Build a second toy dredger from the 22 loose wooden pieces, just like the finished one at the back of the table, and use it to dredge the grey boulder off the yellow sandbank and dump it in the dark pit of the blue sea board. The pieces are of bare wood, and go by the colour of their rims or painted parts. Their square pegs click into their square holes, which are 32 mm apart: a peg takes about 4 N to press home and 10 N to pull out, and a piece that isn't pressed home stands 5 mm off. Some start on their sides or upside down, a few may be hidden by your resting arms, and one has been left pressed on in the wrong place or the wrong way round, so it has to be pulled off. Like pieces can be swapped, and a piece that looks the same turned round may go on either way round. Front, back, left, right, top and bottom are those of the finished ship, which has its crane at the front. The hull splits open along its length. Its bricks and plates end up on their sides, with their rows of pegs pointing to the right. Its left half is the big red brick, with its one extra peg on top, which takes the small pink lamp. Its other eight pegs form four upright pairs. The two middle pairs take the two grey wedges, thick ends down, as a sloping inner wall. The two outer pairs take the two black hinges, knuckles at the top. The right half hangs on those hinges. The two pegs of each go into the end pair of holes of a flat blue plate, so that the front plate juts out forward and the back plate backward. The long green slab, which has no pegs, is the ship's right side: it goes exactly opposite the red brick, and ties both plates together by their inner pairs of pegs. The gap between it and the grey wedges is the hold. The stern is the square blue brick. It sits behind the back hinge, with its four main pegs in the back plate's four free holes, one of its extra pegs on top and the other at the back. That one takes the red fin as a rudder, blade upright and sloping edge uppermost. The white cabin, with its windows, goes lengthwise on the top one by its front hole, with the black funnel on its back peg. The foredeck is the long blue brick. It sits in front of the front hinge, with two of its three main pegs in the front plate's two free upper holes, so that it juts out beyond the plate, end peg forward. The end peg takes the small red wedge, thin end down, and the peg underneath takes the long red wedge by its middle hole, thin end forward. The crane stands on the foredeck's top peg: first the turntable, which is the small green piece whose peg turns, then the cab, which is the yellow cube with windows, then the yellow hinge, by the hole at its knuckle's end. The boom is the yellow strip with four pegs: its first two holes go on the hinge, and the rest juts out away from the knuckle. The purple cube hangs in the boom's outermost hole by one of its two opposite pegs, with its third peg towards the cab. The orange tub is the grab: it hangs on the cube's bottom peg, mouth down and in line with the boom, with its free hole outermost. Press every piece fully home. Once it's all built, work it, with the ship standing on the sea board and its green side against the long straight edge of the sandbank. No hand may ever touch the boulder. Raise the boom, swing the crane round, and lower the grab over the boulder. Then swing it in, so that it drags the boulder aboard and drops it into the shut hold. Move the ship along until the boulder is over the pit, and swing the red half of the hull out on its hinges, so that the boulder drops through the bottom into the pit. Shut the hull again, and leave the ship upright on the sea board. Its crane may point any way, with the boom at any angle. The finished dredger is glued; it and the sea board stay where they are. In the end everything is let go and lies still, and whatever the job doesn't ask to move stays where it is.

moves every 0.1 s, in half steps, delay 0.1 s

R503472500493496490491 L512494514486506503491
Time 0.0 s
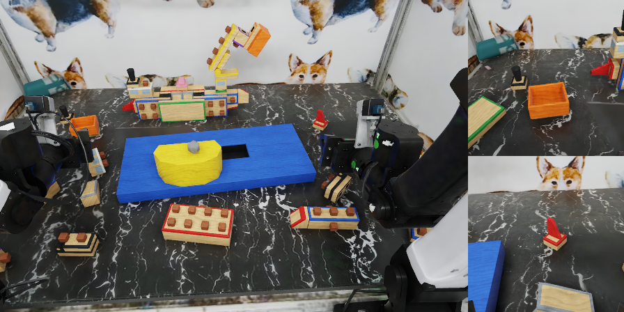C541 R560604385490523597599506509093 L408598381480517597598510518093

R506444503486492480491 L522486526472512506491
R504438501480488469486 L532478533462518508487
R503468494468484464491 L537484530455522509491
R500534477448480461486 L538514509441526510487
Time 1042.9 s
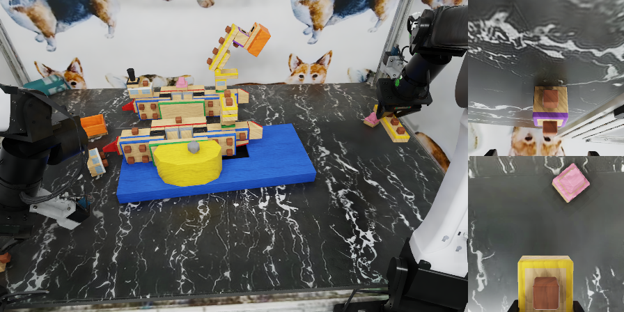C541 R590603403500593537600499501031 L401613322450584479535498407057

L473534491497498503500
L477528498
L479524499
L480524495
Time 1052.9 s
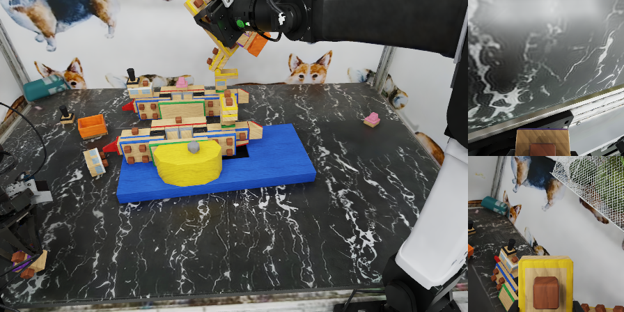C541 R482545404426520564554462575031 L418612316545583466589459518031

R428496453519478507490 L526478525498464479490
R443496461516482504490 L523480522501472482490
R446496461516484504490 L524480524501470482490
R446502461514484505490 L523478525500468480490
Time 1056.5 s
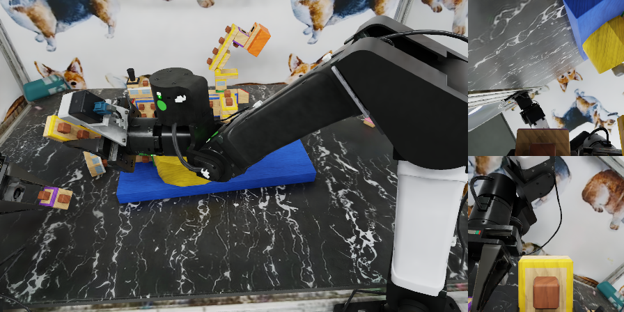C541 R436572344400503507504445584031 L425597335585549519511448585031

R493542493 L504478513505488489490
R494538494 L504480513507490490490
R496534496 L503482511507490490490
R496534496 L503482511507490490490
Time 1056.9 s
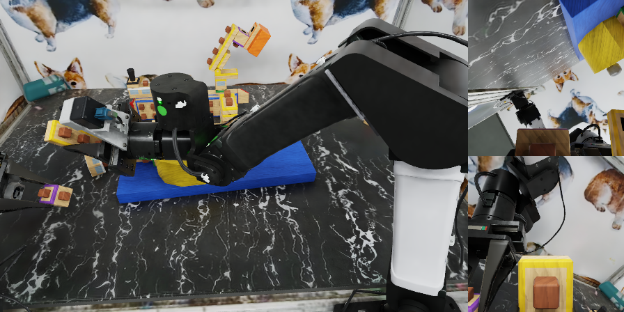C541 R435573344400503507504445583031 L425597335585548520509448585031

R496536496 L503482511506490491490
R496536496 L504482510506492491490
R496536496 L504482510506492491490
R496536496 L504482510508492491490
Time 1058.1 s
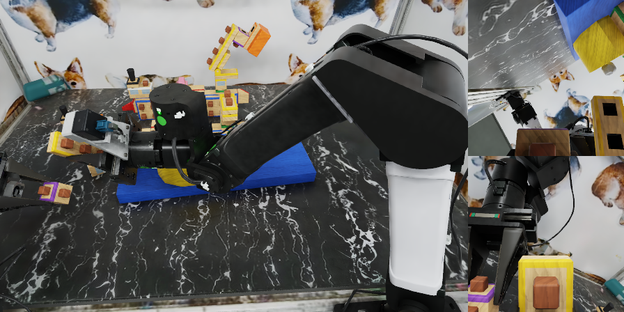C541 R435578343400505506502445584031 L425596336586547522507448585031

L503488506506496494490
L503488506506496494490
L503488506506496494490
L503490506506496494490
L503490506506496494490
L503490506506496494490
L503490506506496494490
L503490506506496494490
L503490506504496496490
L501494504
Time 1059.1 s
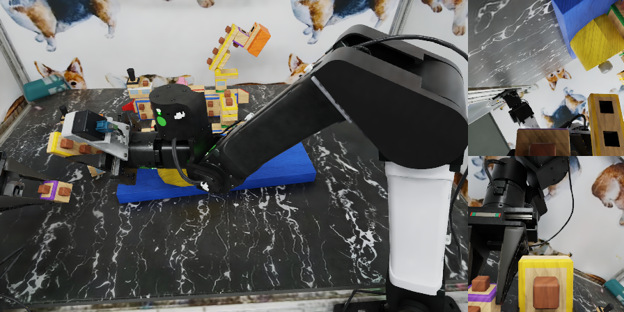C541 R435578343400505506502445584031 L425595337586545524504447584031

L501496501
L501496501
hold
hold
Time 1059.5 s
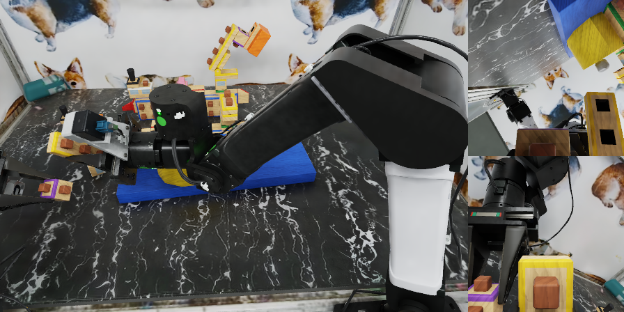C541 R435578343400505506502445584031 L426595337586544525503446584031

hold
hold
hold
hold
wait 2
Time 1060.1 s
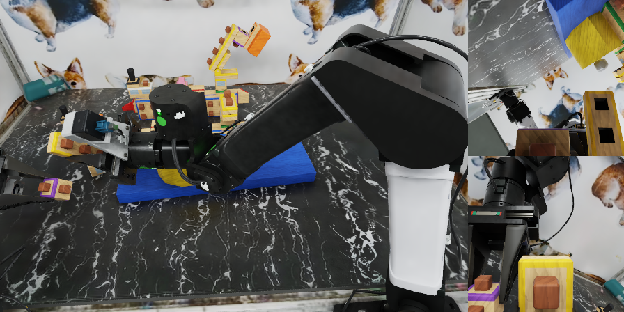C541 R435578343400505506502445584031 L426595337586544525503446584031

L512502525
L522504549
L528504569
L520504580506494503490
L510504576506490503490
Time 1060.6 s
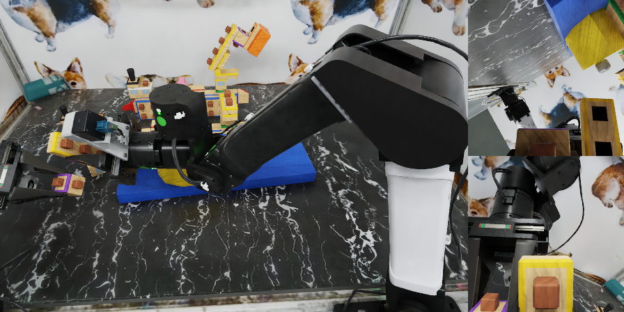C541 R435578343400505506502445584031 L431595342587544522505448585031

L505504569507490501490
L504502562507492501490
L504500559507494501490
L502500552509496503490
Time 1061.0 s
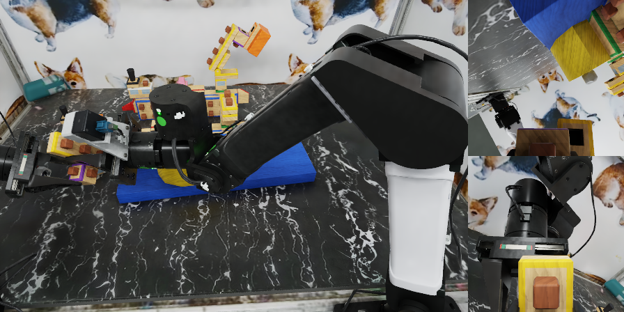C541 R435578343400505506502445584031 L433596348586544524503449586031

L501500548507496501490
L501502545507496501490
L499502538507498501490
L503500531509498503490
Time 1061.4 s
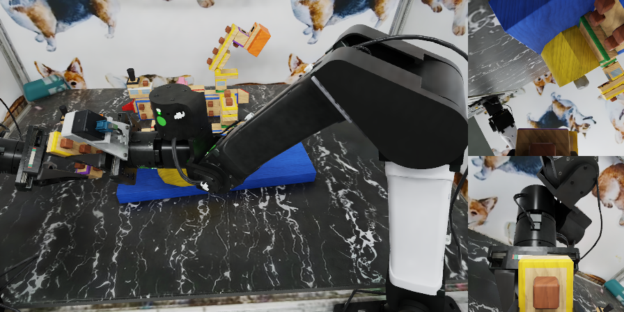C541 R435578343400505506502445584031 L434596352586544525502449586031

L506496525509500503490
L507496521509500503490
L503494520509500503490
L499494518511498503490
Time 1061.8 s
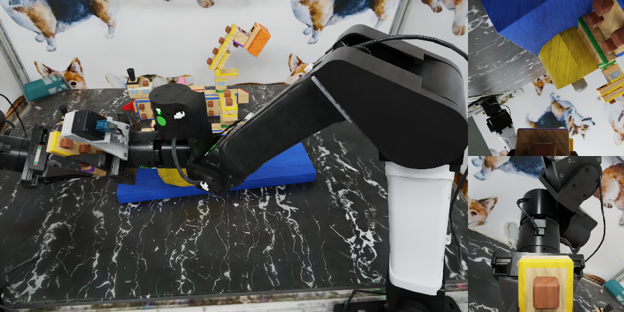C541 R435578343400505506502445584031 L436596353586545524501450587031

L497496517511500503490
L499496516511500503490
L497498514510500501490
L497498514510500501490
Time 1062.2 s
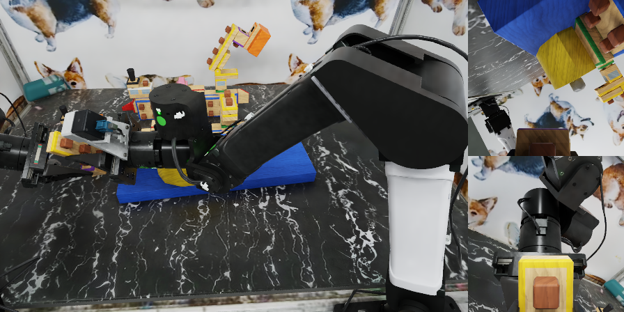C541 R435578343400505506502445584031 L436596353586544525501449586031

L499498513511500503490
L499498513510500504490
L499498513510500504490
L499500513509500503490
L499502513509502503490
L499502513509502503490
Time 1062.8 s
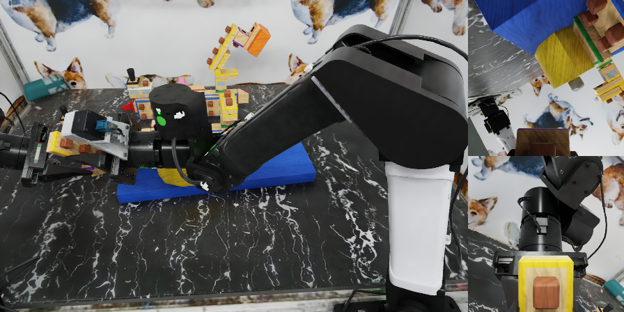C541 R435578343400505506502445584031 L436595353586544526501449586031

L499502513509502503490
L499502513509502503490
L499502513509502503490
L499502513509502503490
L499502513509502503490
L499502513509502503490
L499502513509502503490
L497502511507500501490
L497502509
L499502507
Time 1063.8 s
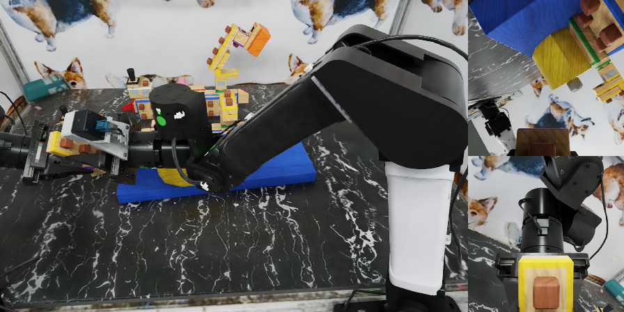C541 R435578343400505506502445584031 L435595354586545527501447585031

L499502504
hold
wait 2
L500500503
hold
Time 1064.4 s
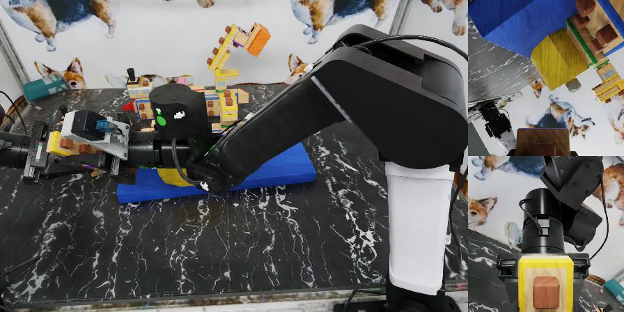C541 R435578343400505506502445584031 L435595355585544527502446584031

hold
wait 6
L503498500
L504498499
L506496497
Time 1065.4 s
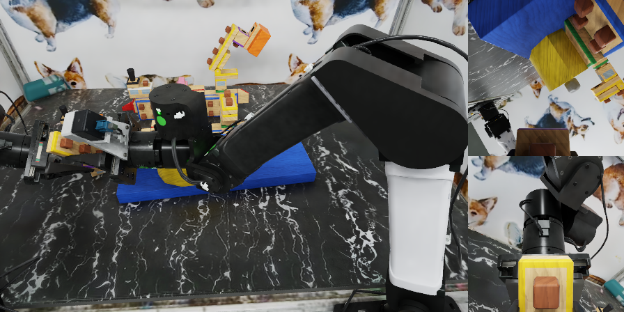C541 R435578343400505506502445584031 L436595355586544527501446584031

L506496497
L506496497
L504496496
L506494494
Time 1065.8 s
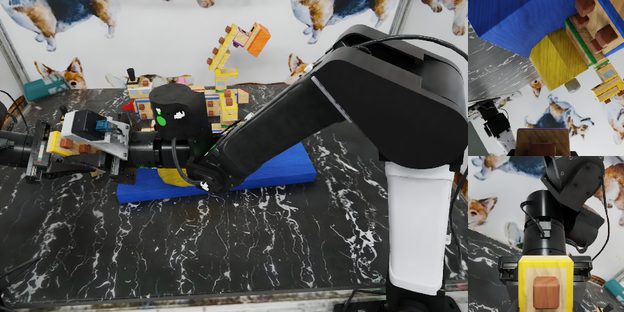C541 R435578343400505506502445584031 L436595355586544527501447585031

L506494494
L508492494
L510492493
L510492493
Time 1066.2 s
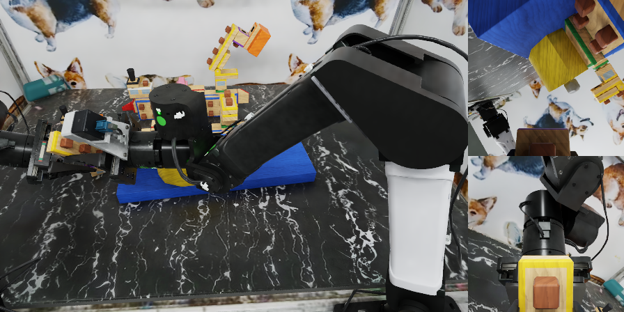C541 R435578343400505507503445583031 L436595355585544527501446584031

L510492490
L510492490
L508492489
L508492489
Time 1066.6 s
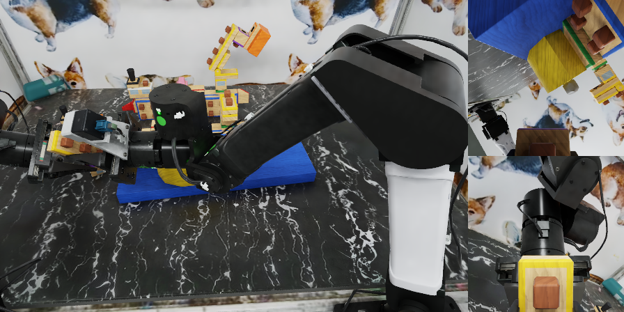C541 R435578343400505507503445583031 L436595355585544528501446584031

L508492489
L508492489
L508492489
L510492490
L510494490
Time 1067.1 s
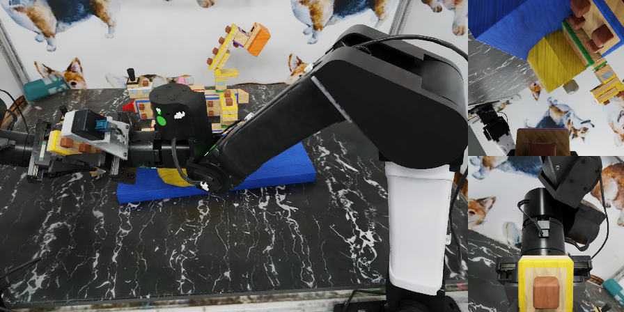C541 R435577343400504506503445583031 L436595355584546529502445583031

L508496491
L508496491
L510496493
L504498493
L499500496
L493502496496502496490
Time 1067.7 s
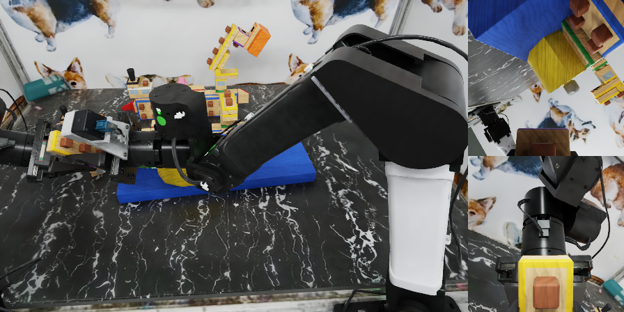C541 R435577343400504506503445583031 L436595355584546528502445583031

L489504497496502496490
L484504502
L487502504
R501500504 L487500504
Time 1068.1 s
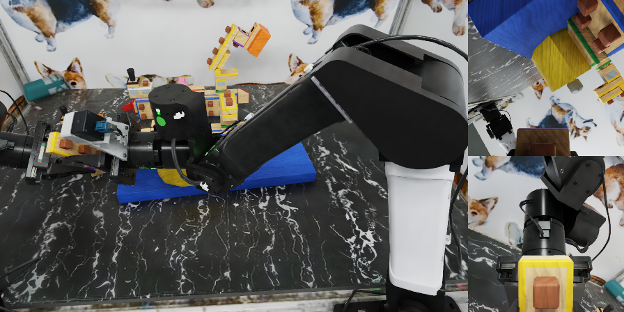C541 R435578343400505506502445584031 L436596354585545526503446584031

R501500504 L489498506
L489498509
L489500509
L489500509
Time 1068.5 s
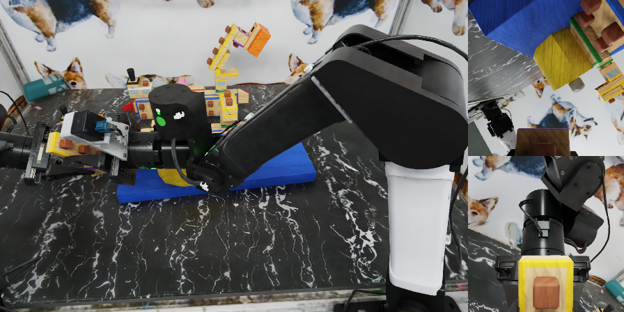C541 R435578343400505506502445584031 L436596354586545526503446584031

L489500509
L489500509
L489500509
L489500509
L493500507
L496500504
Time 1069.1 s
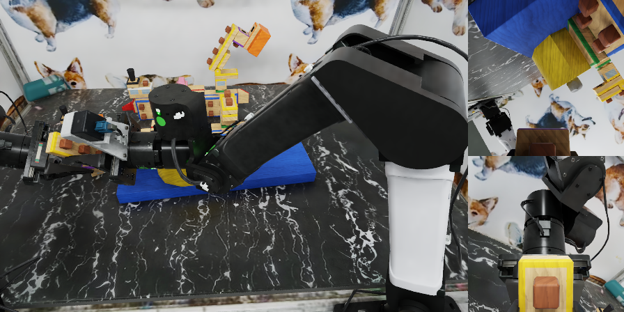C541 R435578343400505506502445584031 L435595354586544526502446584031

L497500503
L497500503
L497500503
L496500504
L496502504
L497502503
L497502503
L497502503
L497502503
L497502503
L497502503
L497502503
L497502503
L497502503
L497502503
L501500501
L506498503
L507498501
L507498498
L506498497
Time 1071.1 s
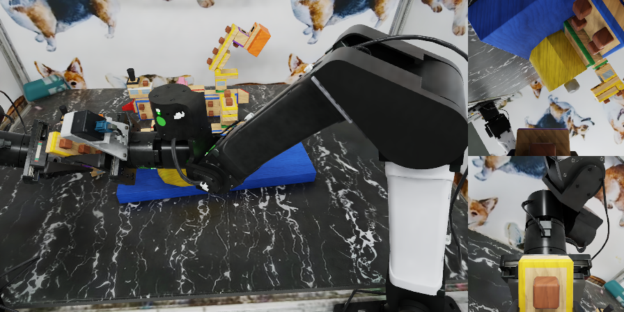C541 R435577343400505506502445583031 L435595355585544527501446584031

L506498497
L507498496
L507498496
L507498496
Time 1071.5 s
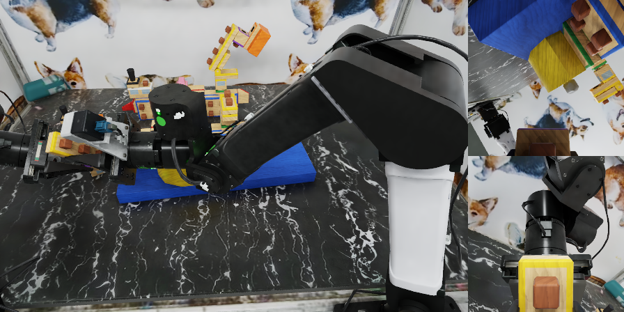C541 R435577343400505506502445583031 L435595355585544527501446584031

L507498496
L506498494
L506498494
L503500494
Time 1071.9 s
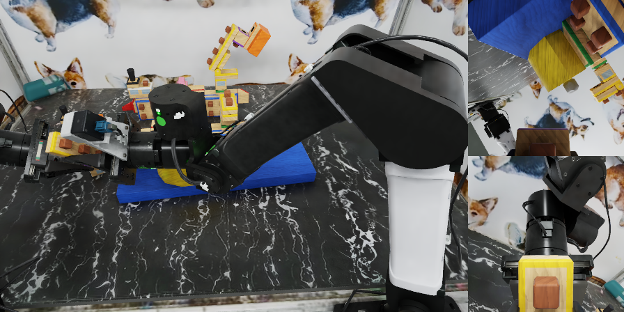C541 R435577343400505506502445583031 L435595355585544527501445584031

L503502494
L501502496
L501502496
L501502496
L501502496
L501502496
L501502496
L501502496
L501502496
L501504496
L501504496
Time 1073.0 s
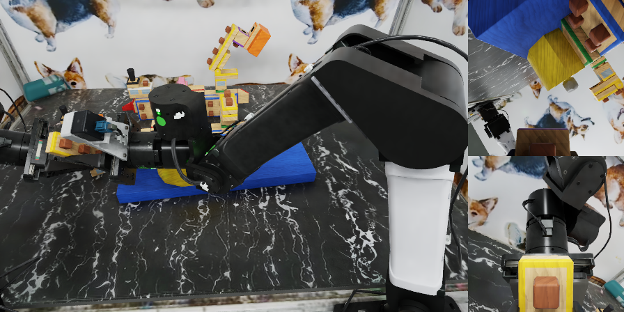C541 R435577343400505506502445583031 L435595355585544527502445584031

L501504499
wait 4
L500502500
L501502499
hold
L501500499
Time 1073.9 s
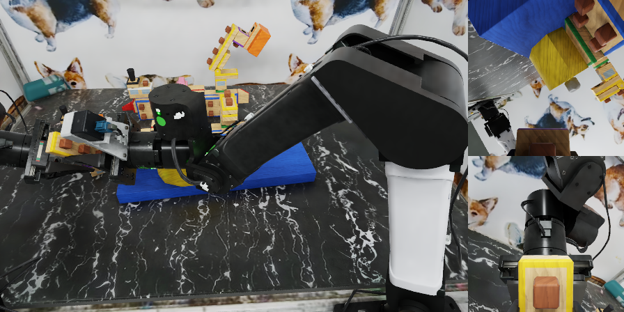C541 R435577343400505506502445583031 L436595354586544527501446584031

hold
L501500501
L501500501
L503500500
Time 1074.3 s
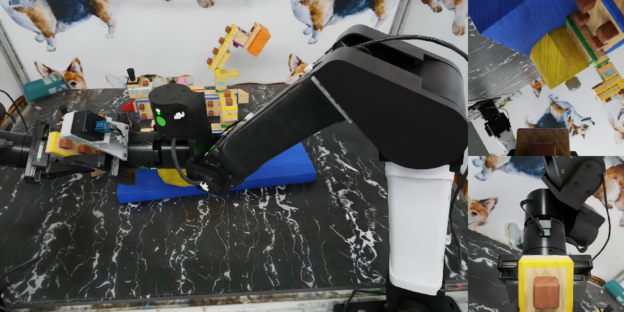C541 R435577343400504506502445583031 L436595354586544527502446584031

hold
L503498500
hold
L503498500
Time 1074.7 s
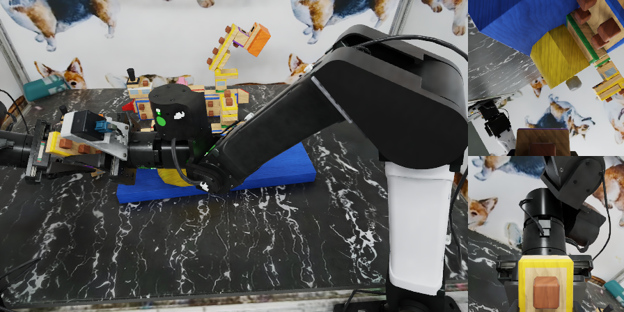C541 R435577343400504506502445583031 L437595354585544527502446584031

hold
hold
hold
hold
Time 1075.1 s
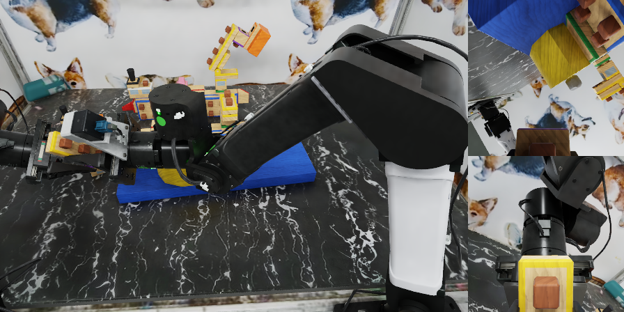C541 R435577343400504506502445583031 L437594354585544527502446584031

hold
R499506499 L508494497500502497490
R497510497499498499490 L517490491500502494490
R497512497 L520486488498504493490
R497512497 L521484487497504492490
R494516497499498496490 L522482485494504486490
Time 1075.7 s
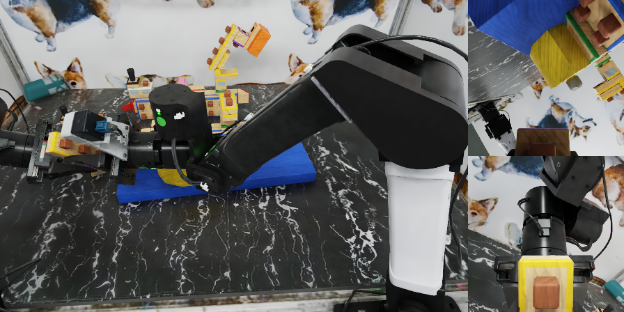C541 R435577343400504506502445584031 L438594354585545527502445584031

R494522497497498494490 L525478483494504483490
R493524496497498494490 L524476481494504483490
R491526494496498493490 L527472481494506480490
R491530494497498492490 L531468480494508477490
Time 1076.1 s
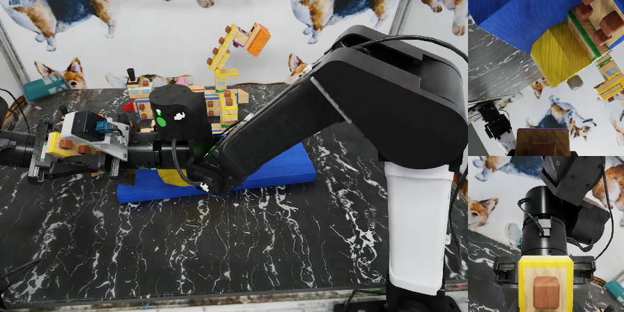C541 R435578343400504505502445584031 L438594353585545527502445584031

R491530494497498492490 L532468478493508476490
R491530494497498492490 L531468480493508476490
R491530494497498492490 L528468480494506477490
R491530494497498492490 L528468480494508477490
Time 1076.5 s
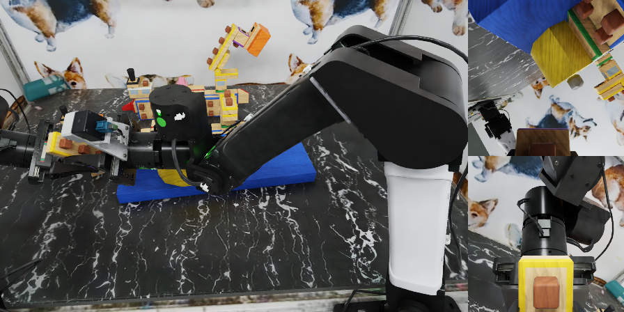C541 R435577343400504506503446584031 L438594353585545527502446584031

R491530494497498492490 L528468480494508477490
R491532494497498492490 L528468480494508477490
R491530494497498492490 L528468480494506477490
R491530494497498492490 L528468480494506477490
R491530494497498492490 L528468480494508477490
R491532494498498490490 L528468480495508476490
R491532494498498490490 L528468480494508477490
R491532494498498490490 L528468480494508477490
R491532494498498490490 L528468480494508477490
R493526496498498493490 L522474483494506480490
R494522497498498493490 L518480487495504485490
R497514500500500494490 L513486490497504489490
R500508503501500496490 L507492496498502493490
R501504504501502499490 L500496500499502496490
R501500504 L494502503500500500490
R501498504 L492504506501500501490
R501496504503502500490 L490508507501498504490
R503492503 L487510510503498506490
R504488504504502501490 L482514513503498508490
R506484506 L479516516504498510490
R504482504504502504490 L478518517506496511490
R504482504 L478516517506496511490
R504482504504502504490 L478516517504496513490
R504482504504502504490 L479516516503496511490
R504482504504502504490 L479516516503496511490
R506482503 L479516516503496511490
R504482504 L478516515503496511490
R504482504 L479516516503496511490
R504482504 L480514514504498510490
R504482504 L480514514504498510490
R504482504 L480514514504496510490
R504482504 L479514516504496510490
R504482504 L479514516504496510490
R504482504 L479514516503496511490
R503482503 L480514514503496511490
R503484503 L479514513503496511490
R501490501501500501490 L483512512503498508490
R501496501 L486510509502498507490
R500500500 L490508507501498504490
L493504504
L497502503501500501490
L497502500
L497502500500500503521
L496502501500500503521
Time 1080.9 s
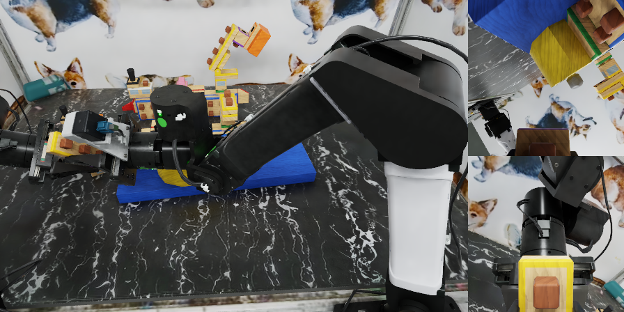C541 R435577343400503506503445583031 L438594353585545527502445584041

L496502501500500503519
R497504497
R496508493
R497510494496498496490 L500496503
